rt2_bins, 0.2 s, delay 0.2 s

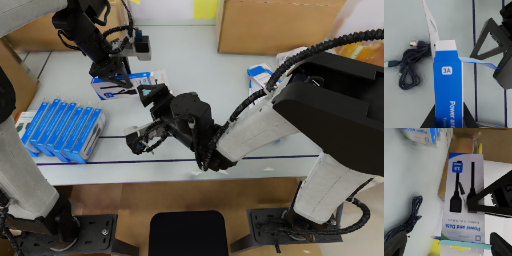R 290 83 127, 73 65 -19, 7 20 98, 94. L 341 137 154, -4 -42 -91, -100 0 4, 22. Camera -75 -8 554, 55 -4 -83, -4 -100 2

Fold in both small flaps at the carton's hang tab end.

0 130 132 127 128 127 121 38 128 128 128 129 128 128 203
